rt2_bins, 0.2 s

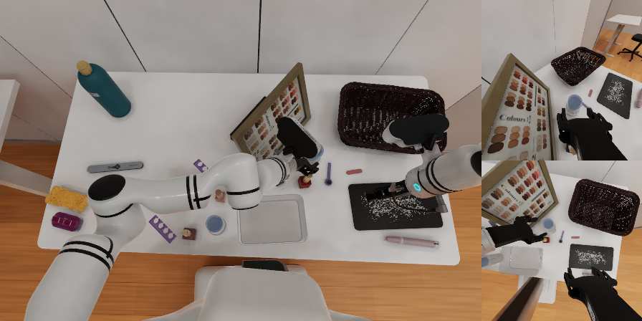R 278 -298 201, 4 1 -100, 18 -98 0, 62. L 392 -137 128, 43 -48 -77, -75 -66 -1, 61. Camera 145 4 850, 31 4 -95, 3 -100 -3

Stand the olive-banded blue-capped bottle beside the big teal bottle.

0 128 128 128 128 128 128 0 137 117 118 128 128 128 0
